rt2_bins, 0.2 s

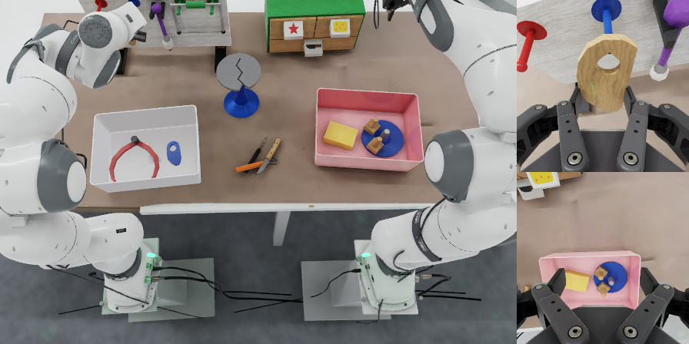R 547 -395 356, 6 -2 -100, -11 -99 2, 87. L 631 392 229, 67 13 -73, -7 -97 -24, 52. Camera -192 -12 1110, 38 1 -92, 0 -100 -1

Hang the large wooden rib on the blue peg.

0 128 128 128 128 128 128 0 132 128 127 128 128 128 221
